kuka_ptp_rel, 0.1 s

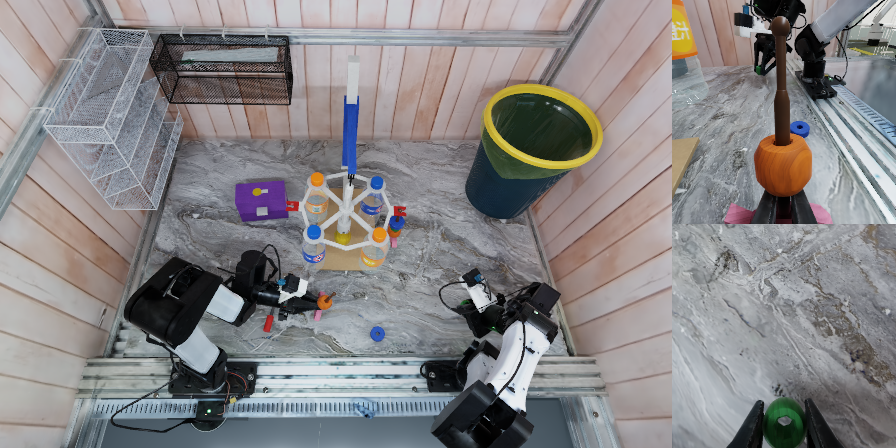R joints -43 42 21 -56 -34 -69, 153 -313 52, 52 31 -80, 50 -86 0, 25. L joints -25 95 13 52 73 29, 151 55 82, -17 -98 -14, -99 17 0, 8. Camera -130 20 947, 50 -1 -86, -1 -100 1

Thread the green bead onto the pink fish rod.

R: PTP_REL {A1 3.71, A2 -1.08, A3 0.25, A4 0.35, A5 0.32, A6 3.63}
R: GRIP(19.1)
L: GRIP(0.0)
